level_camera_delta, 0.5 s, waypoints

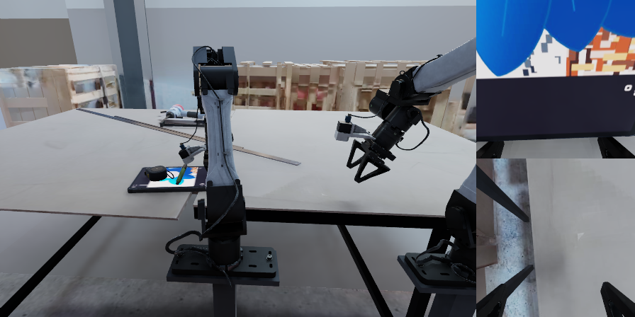R 311 287 660, -51 86 7, 16 1 99, 92. L -73 375 834, 2 100 0, -4 1 100, 92. Camera 391, 0 36 93, 100 0 0

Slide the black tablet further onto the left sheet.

R500500500500500500501 L399497504500496506501
